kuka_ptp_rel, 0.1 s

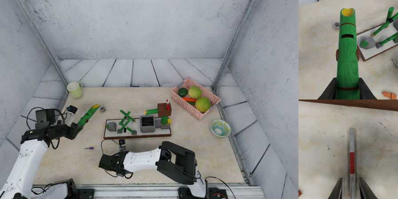R joints 77 114 72 -34 28 64, 173 68 25, 50 9 -86, 16 -99 -1, 26. L joints 12 60 51 -44 22 26, 284 298 190, 62 -26 -74, -38 -92 0, 34. Camera -127 -64 881, 65 0 -76, -1 -100 0

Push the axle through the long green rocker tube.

R: PTP_REL {A1 0.03, A2 -0.06, A3 -0.04, A4 0.01, A5 0.01, A6 0.03}
R: GRIP(25.6)
L: GRIP(0.0)
